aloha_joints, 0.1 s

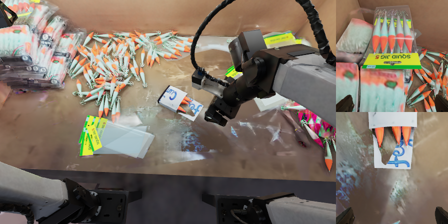R joints 14 88 60 -50 -13 -46, 286 -125 94, 14 26 -95, 87 -49 -1, 93. L joints 35 105 98 -34 18 12, 450 485 261, 76 16 -63, 24 -97 4, 92. Camera 56 -1 549, 42 4 -91, 4 -100 -2
[0.618, 1.831, 1.712, -0.600, 0.309, 0.215, 0.99, 0.237, 1.543, 1.039, -0.867, -0.225, -0.804, 1.00]

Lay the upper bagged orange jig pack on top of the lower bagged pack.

[0.647, 1.726, 1.620, -0.567, 0.353, 0.251, 1.00, 0.237, 1.543, 1.039, -0.867, -0.225, -0.804, 1.00]
